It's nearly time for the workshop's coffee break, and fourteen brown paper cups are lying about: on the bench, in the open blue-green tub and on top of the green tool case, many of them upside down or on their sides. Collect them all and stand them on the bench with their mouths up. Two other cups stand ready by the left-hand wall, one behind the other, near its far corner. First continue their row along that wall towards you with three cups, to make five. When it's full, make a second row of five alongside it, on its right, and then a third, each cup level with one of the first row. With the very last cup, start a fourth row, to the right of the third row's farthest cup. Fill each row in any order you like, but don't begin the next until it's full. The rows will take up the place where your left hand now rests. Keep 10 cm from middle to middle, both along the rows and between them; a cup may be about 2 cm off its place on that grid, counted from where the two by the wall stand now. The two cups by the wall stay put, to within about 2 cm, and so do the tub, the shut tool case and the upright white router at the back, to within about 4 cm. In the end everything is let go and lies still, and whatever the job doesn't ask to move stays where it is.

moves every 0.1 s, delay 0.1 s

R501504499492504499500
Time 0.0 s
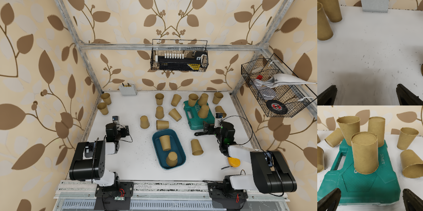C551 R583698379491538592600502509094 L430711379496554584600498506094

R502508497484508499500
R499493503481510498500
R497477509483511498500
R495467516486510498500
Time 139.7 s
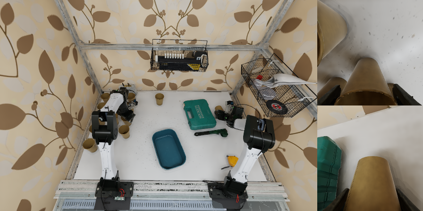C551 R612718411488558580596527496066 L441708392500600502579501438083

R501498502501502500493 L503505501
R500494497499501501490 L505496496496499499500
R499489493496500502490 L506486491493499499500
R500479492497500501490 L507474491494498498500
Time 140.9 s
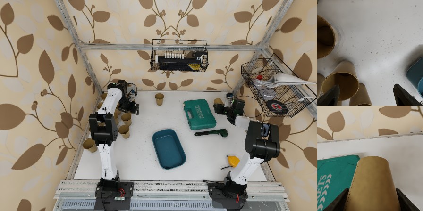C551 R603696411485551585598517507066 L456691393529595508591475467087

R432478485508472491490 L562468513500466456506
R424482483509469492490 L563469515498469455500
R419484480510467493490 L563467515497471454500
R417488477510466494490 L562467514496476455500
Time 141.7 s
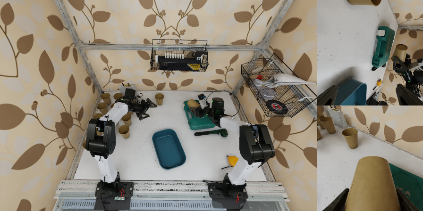C551 R554690404442543569577501564066 L489686393578558525552418525093

R431502481508471499490 L538484506495494477500
R441501483507475500490 L531485507499497485500
R448499485507479500490 L526492508501499491500
R462498486505484501490 L519498507501501495500
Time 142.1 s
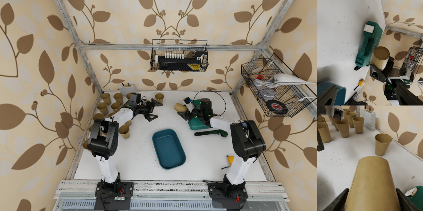C551 R532693399426541553557496582066 L500684392586544527533413535093

R471498488504488501490 L514504506
R484498491502492501490 L509502506
R492497495502495501490 L506497506503500499500
R497496497502497500490 L505495506504500499500
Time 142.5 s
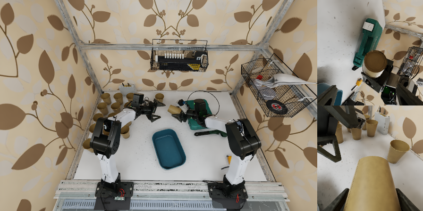C551 R523693396421539546548495587066 L504686392587543525532413538093

R498496498502497500490 L504495506504500499500
R498497498501497500490 L504495506504500499500
R498497498 L504495506504500499500
R499498498 L503495506504500499500
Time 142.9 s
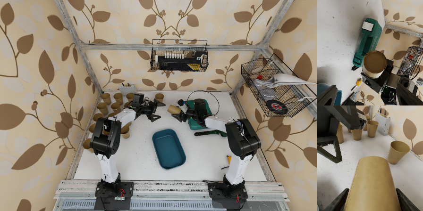C551 R523693396420539546548494588066 L504686392587542525532413537093

R500500497 L502497505
R500501498 L501498504
R501502498 L500499502
R501501499
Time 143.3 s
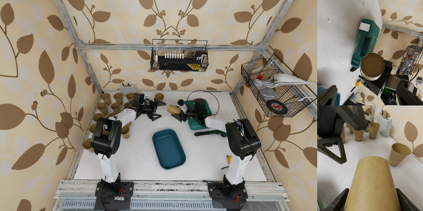C551 R522692395419538545546493589066 L505685394588540526531411534093

hold
hold
hold
hold
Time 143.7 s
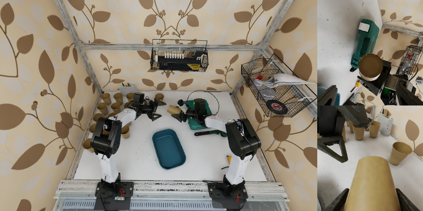C551 R522693395419539544545494589066 L505685394588540527531411534093

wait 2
L510502507501498501500
L519503514502495502500
L531506517503496502500
L535508516503496502500
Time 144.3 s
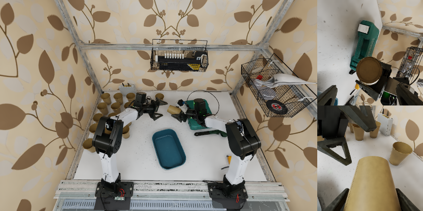C551 R522693395419539544545494589066 L509685396587541528531411533093

L531509514502497501500
L525509512
L515507509501498500474
L509504507501499500474
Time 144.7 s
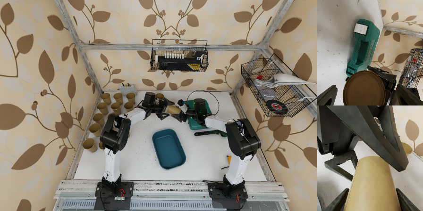C551 R522693395419539544545494589066 L520689398586542529533411532088

L504501505501499500467
L501499504501499500480
L501499502501499500489
L501499502501500500493
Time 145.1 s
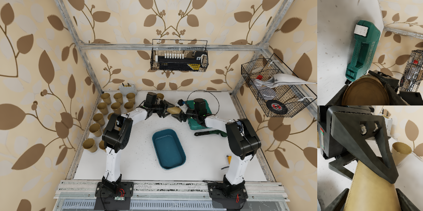C551 R522692395419539544546494589066 L521690399585543530533411533056

L501499502501500499493
L501499502501500499493
R500500500500500500518 L500499502
R500500500500500500518 L500499502
R500500500500500500513 L500499501
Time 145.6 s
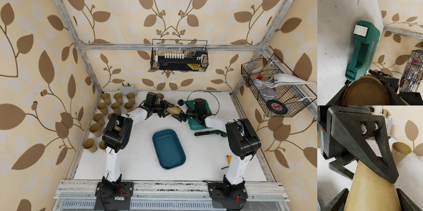C551 R522692395419539544546494589076 L521690400586542530532411532056

hold
hold
hold
R507501495499500500511
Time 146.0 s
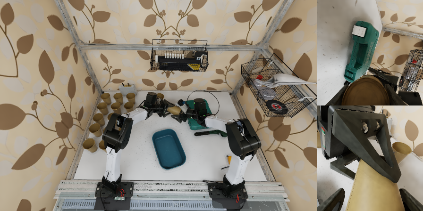C551 R522692395419539544546494589082 L521690400586541531532411531056

R514501490497500499511
R522498483497499499506 L498502498
R527495478497498499500 L497502497498500501490
R533488479499500501500 L496502496
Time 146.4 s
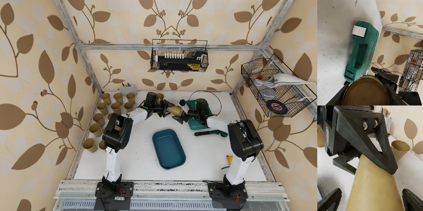C551 R526691393420540545546495588092 L521690400586541531532411531056

R535483481500502502500 L496503495497501501490
R536476482500512507500 L496503495497501501490
R535470483500520511500 L497503494497502501490
R523469480497528520500 L497502495
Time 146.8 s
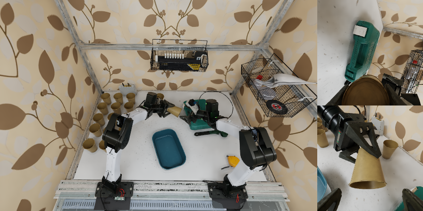C551 R538684388422537551553495585092 L521690400586542530532411532056

R514466483496533527500 L498501495
R500469482494535536500 L490495487490502496490
R491469481493535543500 L483490478481503491490
R483472480492532548500 L472482472473502487490
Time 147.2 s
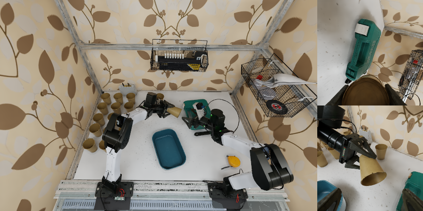C551 R539677379432524569573514567092 L520691399586542527532412536056

R481472481491530552500 L466472467469501485490
R476474483490524552500 L464462465467500483490
R472478484489519550500 L464459462466499482490
R469489488489511541500 L466463461465499483490
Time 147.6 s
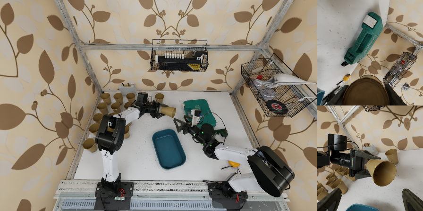C551 R527673370439507579572547551092 L511687394590538520521420557056

R468497491489505533500 L468469461465499484490
R473494498494501522500 L475474464470500487490
R474486503498499515500 L480479466475500489490
R483482506502500510500 L488484471483501493490
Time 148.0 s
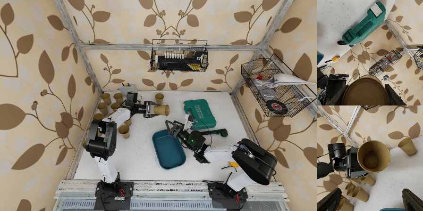C551 R513674365440499580554573541093 L499676387595529514506440580056

R489486506502500506500 L494488476489502495490
R495495504501501503500 L497492482493502497490
R498500502 L498495486495502498490
R499503501 L498496488495501498490
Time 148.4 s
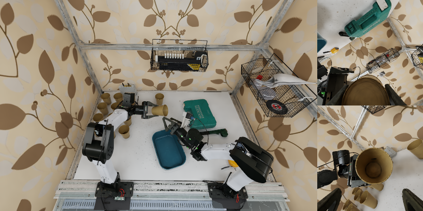C551 R509669366440494580549576543093 L497674383596527512504447584056

R499503501 L498496489496501498490
R499503501 L498496489496501498490
R499503501 L498495490497501499490
R500502501 L498494492
